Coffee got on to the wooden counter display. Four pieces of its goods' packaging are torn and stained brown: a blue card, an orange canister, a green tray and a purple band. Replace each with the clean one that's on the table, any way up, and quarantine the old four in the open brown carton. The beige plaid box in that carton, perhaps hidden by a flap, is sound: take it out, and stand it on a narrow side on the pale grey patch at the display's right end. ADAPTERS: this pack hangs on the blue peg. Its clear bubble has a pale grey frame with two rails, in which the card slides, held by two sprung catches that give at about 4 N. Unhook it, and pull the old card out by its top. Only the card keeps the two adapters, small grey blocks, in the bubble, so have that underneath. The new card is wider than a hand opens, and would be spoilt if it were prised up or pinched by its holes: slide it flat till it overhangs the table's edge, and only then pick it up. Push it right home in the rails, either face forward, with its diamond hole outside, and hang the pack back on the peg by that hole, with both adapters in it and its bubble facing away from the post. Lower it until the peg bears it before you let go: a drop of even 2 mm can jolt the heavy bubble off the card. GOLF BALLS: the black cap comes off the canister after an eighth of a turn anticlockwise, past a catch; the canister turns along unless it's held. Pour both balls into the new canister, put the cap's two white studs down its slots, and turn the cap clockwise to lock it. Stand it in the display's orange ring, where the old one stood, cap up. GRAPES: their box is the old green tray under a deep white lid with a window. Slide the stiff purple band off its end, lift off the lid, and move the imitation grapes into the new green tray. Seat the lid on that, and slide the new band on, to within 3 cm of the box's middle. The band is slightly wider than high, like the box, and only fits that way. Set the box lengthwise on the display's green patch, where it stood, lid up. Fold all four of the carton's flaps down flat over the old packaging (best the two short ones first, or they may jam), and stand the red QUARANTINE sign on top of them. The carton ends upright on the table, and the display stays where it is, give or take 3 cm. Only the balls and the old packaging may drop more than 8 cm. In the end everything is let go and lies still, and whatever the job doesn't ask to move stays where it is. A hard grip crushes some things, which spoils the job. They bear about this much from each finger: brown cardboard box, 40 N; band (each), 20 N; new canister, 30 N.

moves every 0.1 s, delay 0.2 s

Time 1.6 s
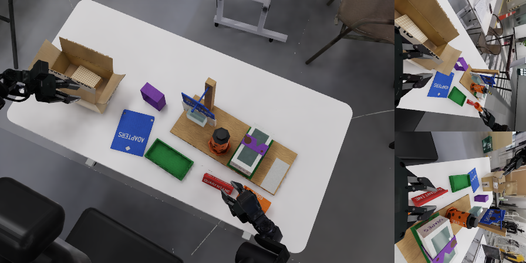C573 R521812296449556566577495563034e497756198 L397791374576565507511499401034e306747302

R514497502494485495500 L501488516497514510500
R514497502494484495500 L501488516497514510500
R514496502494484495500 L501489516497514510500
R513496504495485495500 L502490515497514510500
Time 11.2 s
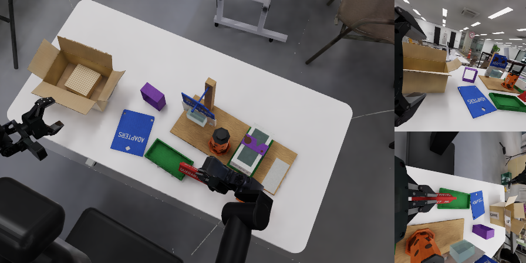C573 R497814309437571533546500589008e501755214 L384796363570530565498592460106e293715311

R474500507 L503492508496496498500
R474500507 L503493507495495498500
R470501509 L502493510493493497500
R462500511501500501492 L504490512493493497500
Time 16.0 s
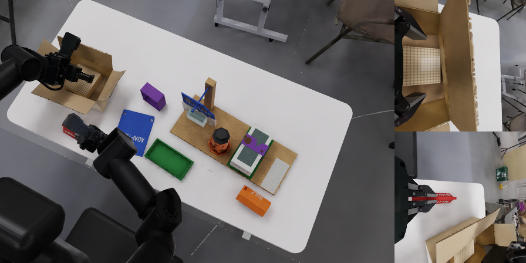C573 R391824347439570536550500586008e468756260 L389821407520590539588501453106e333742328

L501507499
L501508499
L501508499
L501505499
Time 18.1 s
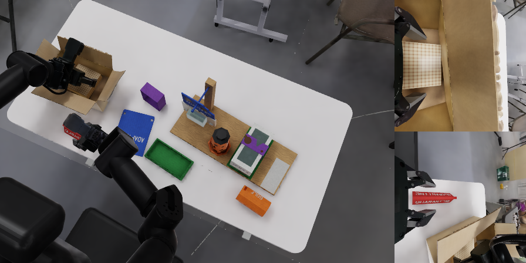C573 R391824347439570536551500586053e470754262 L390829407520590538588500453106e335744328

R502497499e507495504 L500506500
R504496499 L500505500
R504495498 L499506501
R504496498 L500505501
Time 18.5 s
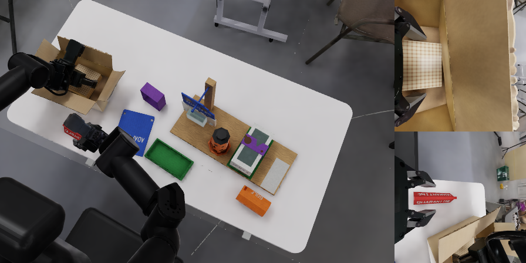C573 R392823347439570536551500586053e472753262 L390831407520590538588500453106e336745328

R504496499 L500505500
R504494498 L500506501
R504495499 L499505500
R503495499 L500505500
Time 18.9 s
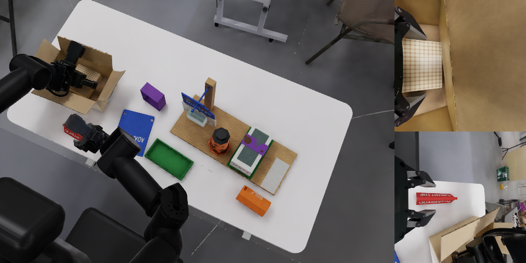C573 R393821345439570536550500586053e474753261 L390833407520590538588500453106e338745328

R504495498 L500506501
R504495499 L500505500
R502497500
hold
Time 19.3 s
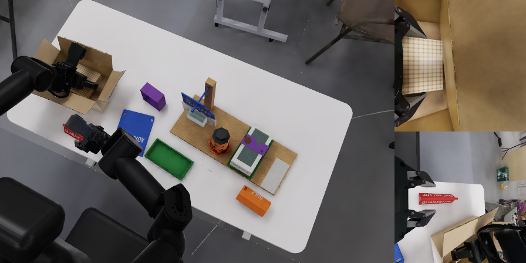C573 R395820345439570536550500586053e476753261 L390836407520590538588500453106e339746327

hold
hold
L499500501500500500492
L499500500500500500492
L500500500500500500484
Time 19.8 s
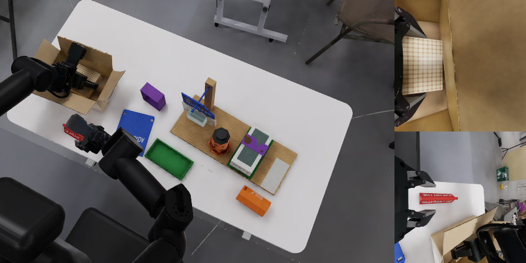C573 R395819345439570536550500586053e477753261 L390836407520590538588500453105e339746327

L500500500500500500484
L500500500500500500484
L499501499500500500484
L499501499500500500484
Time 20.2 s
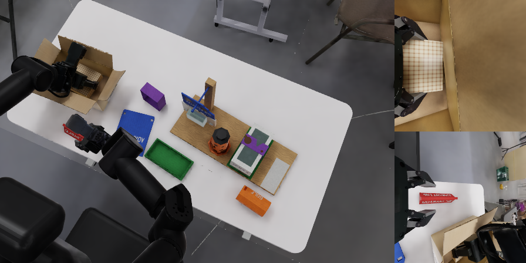C573 R395819345439570536550500586053e477753261 L390836407520590539588500453094e339746328

L499501499500500500492
L499501499499500500492
L499501499499500500492
hold
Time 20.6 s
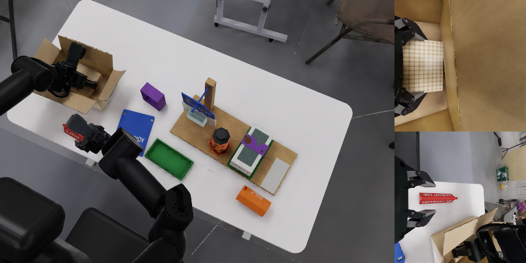C573 R395819345439570536550500586053e477753260 L390836407520590539588500453093e339746327

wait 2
R512489496499500501500 L498486497500499500490
R524478491498501501500 L497471494500498500490
R533479496495503503500 L498461498
R533484500493505506500 L500460500501499499490
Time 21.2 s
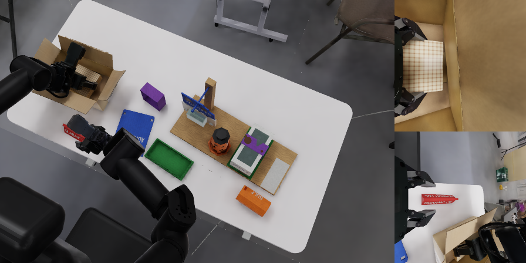C573 R398817343438570535551502586053e480752259 L389833405519591537589500454093e337745327

R532488503493506505500 L500463500
R530489503493505505500 L501463501
R529489503493504506500 L500461501
R531490504492505506500 L500459502502501499490
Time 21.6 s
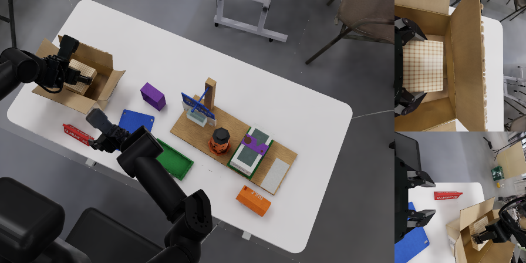C573 R411810342435569532556514582053e489750256 L388819404519591537589500455093e330742327

R522494503495504503500 L501471504
R523493503495504503500 L507474499503501498490
R527491501492505506500 L513470490504502496490
R534490505492506506500 L514467489505503495490
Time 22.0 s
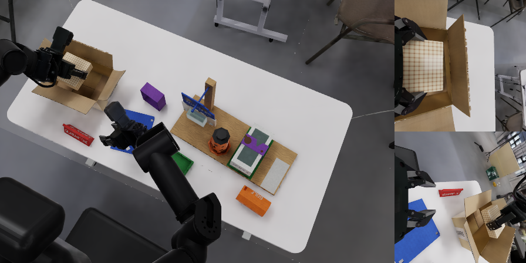C573 R420806342432567529558526577053e493747254 L388806403520590538589500454093e325739327

R533491504492506505500 L518479485506502494490e490509487
R532491503492506505500 L524490480507501493490e491516482
R531490504493505506500 L528497474507502492490
R522494503495504503500 L518498483505502494490
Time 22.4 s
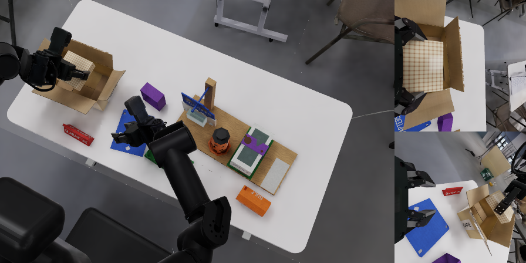C573 R432802342428564526561541568053e497745253 L395796397527586544588497452093e321740324

R522494503495504503500 L518497483505502494490
R525491502493504505500 L523494481507501493490
R533491504492506505500 L528496474507502492490
R522493503495504503500 L519498482504502494490
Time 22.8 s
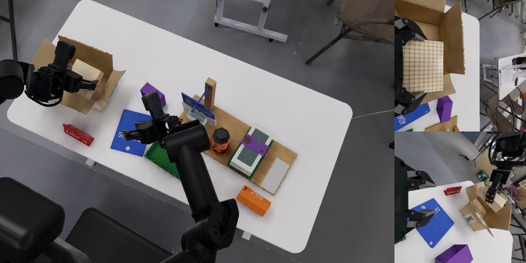C573 R441799343424561524561551561053e500742253 L404795389536579550586493450093e318745318

R522493503495504503500 L519497482504502494490
R525491502493504506500 L524494480507501492490
R532490504492506506500 L529496472507502491490
R522494503495504503500 L519498480504502494490
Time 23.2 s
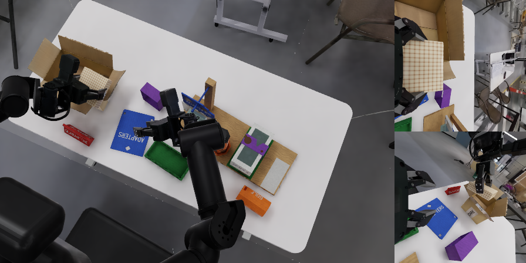C573 R451796343422558523560561552053e502739254 L412794382543570556584490447093e317749312

R509497502 L520497481504502494490
L524494481507501493490
L530497472506502491490
L520497481504502494490
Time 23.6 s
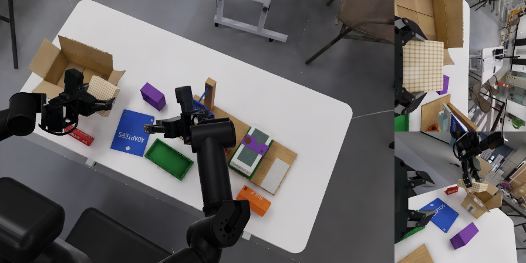C573 R458793344420556523559566546053e503736256 L421793374551561561582487445093e317753307

L519498480504502494490
L524495480507502492490
L530500471505503491490
L519499481503501494490e510513483
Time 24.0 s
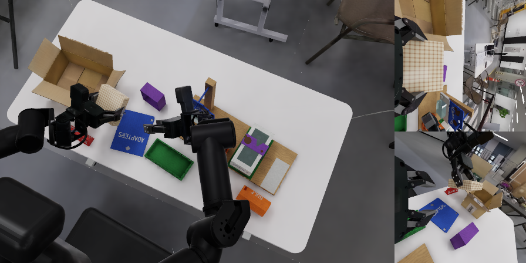C573 R458793344420556523559566546053e503736256 L429792366557551565580484442093e319758301

L516508484503501495490e511513482
L519514484506501493490
L521521479504501494490
L515515484502501496490
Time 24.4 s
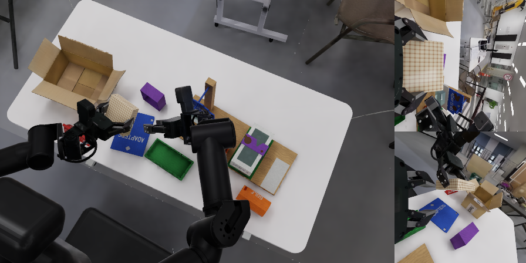C573 R458793344420556523559566546053e503736256 L439795357564538567576481438093e324764293

L511511491502501497490
L508512494503500497490
L508513493502500497490
L507510494
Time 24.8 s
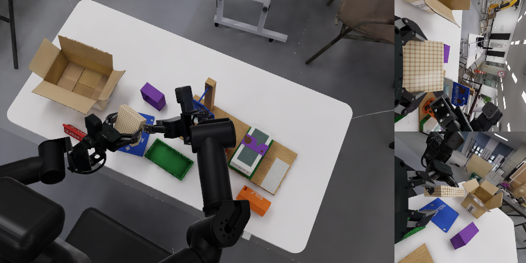C573 R458793344420556523559566546053e503736256 L443801352566534567575480437093e328768288

L506506497501501498490
L505504498
L504504499502500498490
L504502498
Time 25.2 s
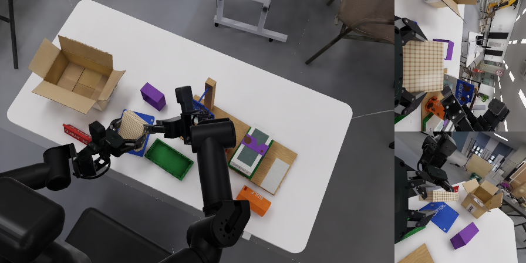C573 R458793344420556523559566546053e503736256 L446806349567531567574479436093e331769285

L504503498
L504503498
L503500499501500498490
L502498501
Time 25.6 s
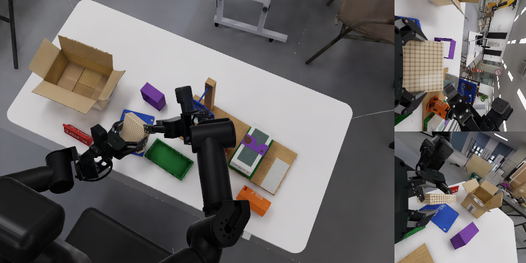C573 R458793344420556523559566546053e503736256 L447809348568530567573479435093e332770284

L501497502
L501496501
L501496501
L501496501
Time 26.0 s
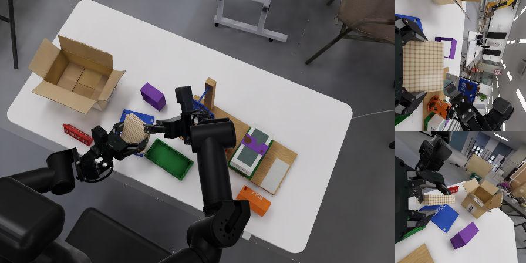C573 R458793344420556523559566546053e503736256 L447809348568529567573479435093e333770284

L501497501
L501498501
L501498501
hold
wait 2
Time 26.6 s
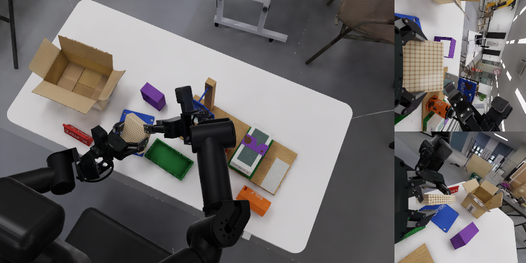C573 R458793344420556523559566546053e502736256 L448809348568528567573478435093e333770284

hold
R490509503
R482516505
R478517504
R482514503501500500500
R485511503
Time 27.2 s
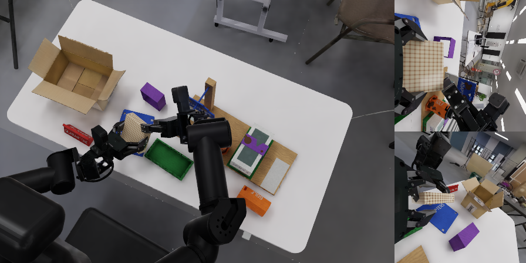C573 R454797346421556523560566546053e500738257 L448809348568528568573478435093e333770284

R486509501
R489506502
R492506501
R492506501
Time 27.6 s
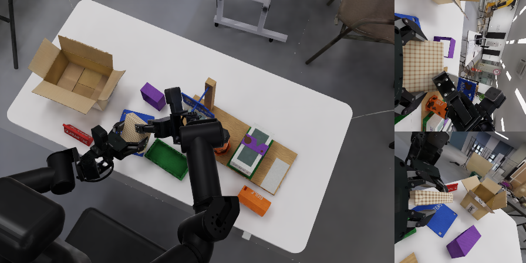C573 R449801347421556524560565546053e497740259 L448809348568528568573479435093e333770284

R491506501
R491505501
R492505501
R493504501
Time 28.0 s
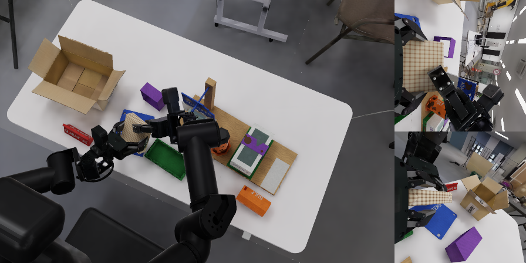C573 R447803348421556524560565546053e495741260 L448809348568528568573479435093e333770284

R495503500
R497501499
R498501499
R497501499
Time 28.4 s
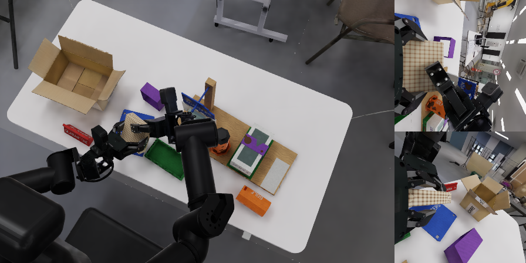C573 R446804348421556524560565546053e494741260 L448809348568528568573479435093e333770284

R497500499
R498500500
hold
R499500500500499500492
R500500500500500500492
R501500501500500500484
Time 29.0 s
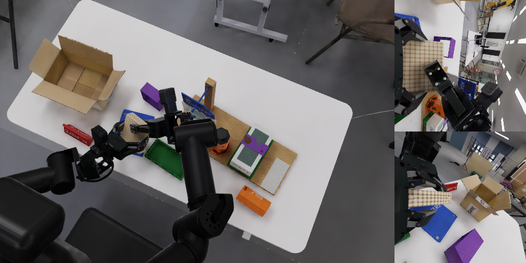C573 R445804348421556523560565546052e494741260 L448809348568528568573479435093e333770284

R501499501500500500484
R501500501500500500484
R500500500500500500484
R500500500500500500492
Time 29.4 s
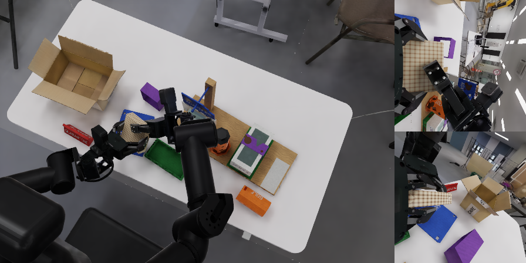C573 R445804348420556523560566546043e494741260 L447809348568528568573479435093e333770284

R500500500500500500492
R500500500500500500492
hold
hold
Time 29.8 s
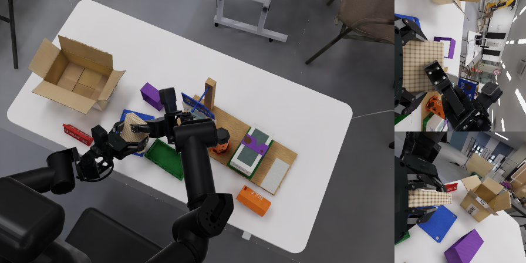C573 R445804348420556523560566546043e494741260 L447809348568528568573479435093e333770284

hold
R500500500500500500514
R500500500500500500505
R503499498
R506497496
R507497496499499500500
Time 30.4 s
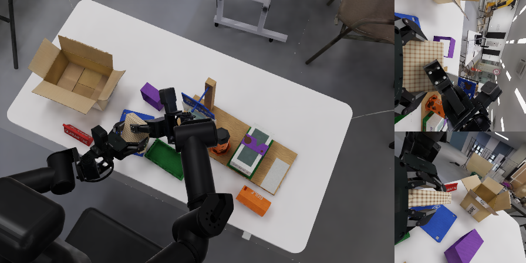C573 R445804348420556523560565546049e494741260 L448808348568528567573478435093e333770284

R505497496
R506497497
R507497495499500499500
R505497496
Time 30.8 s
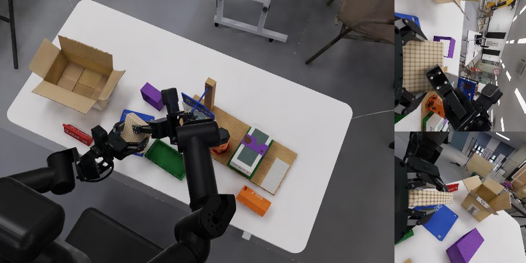C573 R447803346420556522559566547048e495741260 L448808348568528567573478435093e333770284

R502497499
hold
hold
hold
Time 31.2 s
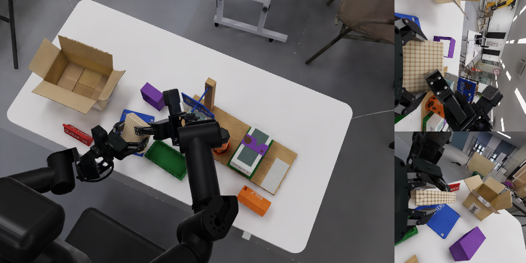C573 R449803345421557522560565546048e497740259 L448808348568528567573478435093e333770284

R501499500500500501492
R501499500500500500492
R501500500500500500484
R500500500500500500484
R500500500500500500484
R500500500500500500484
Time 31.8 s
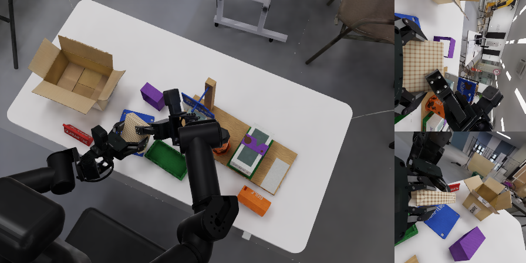C573 R449802345421557522560566546034e497740259 L448809348568528568573479435093e333770284

R500500500500500500492
R500500500500500500492
R500500500500500500492
hold
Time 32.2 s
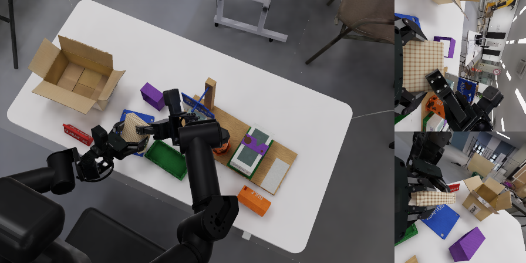C573 R449802345421557522560566546031e497740259 L448809348568528568573479435093e333770284

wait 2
L500500500500500500514
L500500500500500500514
L500500500500500500511
hold
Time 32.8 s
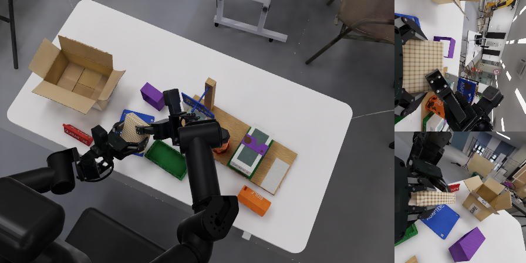C573 R449802345421557522560566546031e497740259 L448808348568528568573479435099e333770284

hold
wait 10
R513498492501504497490 L492497492
R525496485503509495490 L484494484
R531495480503511494490 L480494481
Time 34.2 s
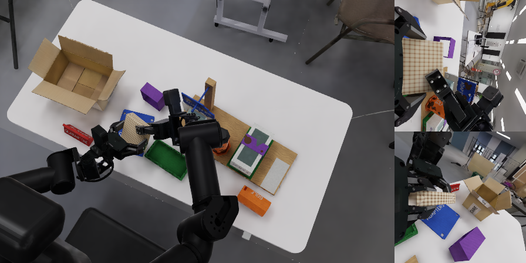C573 R449802345421558523561565546031e498740257 L447808348568528568573478435106e333770283

R533497477502511494490 L487500488497498504500
R528494479503510495490 L499502492494497506500
R528496479502510494490 L504501495494497505500
R528495478502510494490 L512502501493496505500
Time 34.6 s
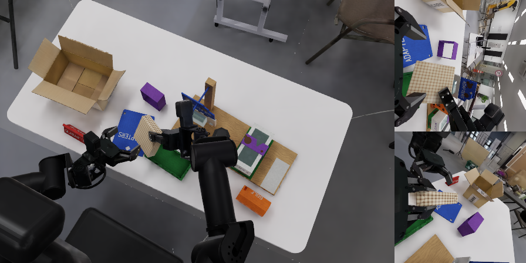C573 R462800338432563537573557538030e507742241 L442807342566533568575480437106e327769282

R529495478503510494490 L518506507491496507500
R529496479503510494490 L521503510492496506500
R528496479502510495490e504501463 L518503513493495506500
R528495479502510495490e503500463 L517506513492495507500
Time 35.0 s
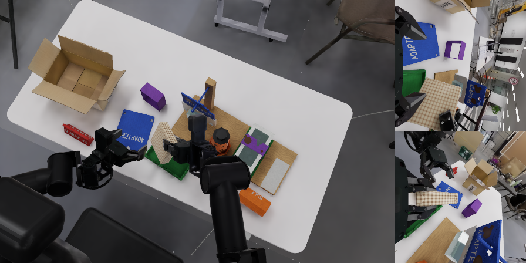C573 R474797330445567550583548528030e512742226 L447810342558547566580480444106e334771283

R527495479502510495490 L517505514492496507500
R528496478502510494490 L512505516492496507500
R529496478503511493490 L507505518492495507500
R528496478502511494490 L506506519492495507500
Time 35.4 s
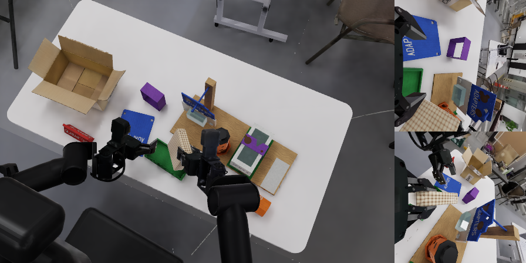C573 R487794323459569560590540516030e514740211 L453814346548561563586483451106e347773286

R527497477502510495490 L501506522492495507500
R528497478502510494490 L495506526492495507500e515492527
R527498477501510494490 L492506528493495507500e511490530
R527497477502510494490 L488506531494495508500
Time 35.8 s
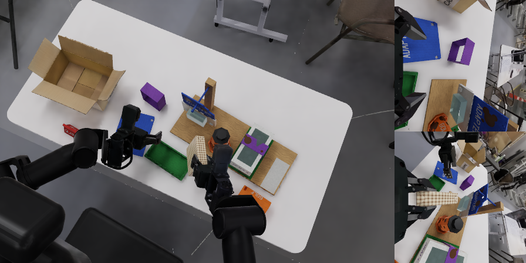C573 R499792315476569568595531502030e515734198 L454818353536574557590487459106e357772292

R528497477502510494490 L486506529492495508500
R527499476501510494490e500477477 L486505529492495507500
R527498477501510494490e500476480 L487505530492495507500e512484529
R526498477501510494490 L487507530492495507500e513481531
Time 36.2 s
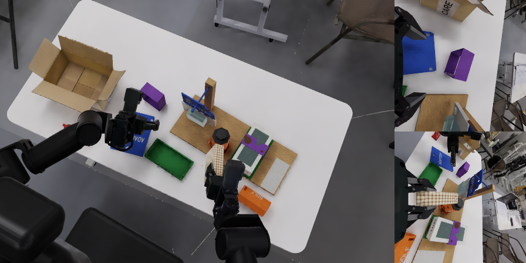C573 R514789307496567574597521486030e517723187 L447822365521585549594495467106e363766304

R526499477501509494490 L485506532493495508500
R526502478501509495490 L492502518496497505500
R527505478500510495490 L499498507
R527506479501510495490
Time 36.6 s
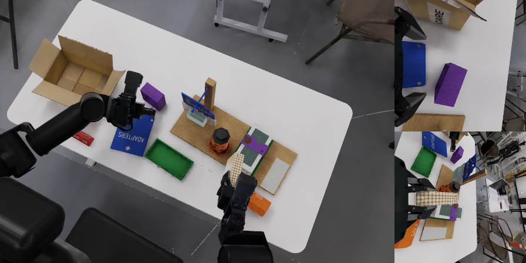C573 R525786300512563576596513474030e517714181 L443825375511591541596500473106e367761312

R530509488502510495490 Le495496507
R533513495502510495490 Le494495508
R534513500502509495490 L498500503
R531515507502507496490
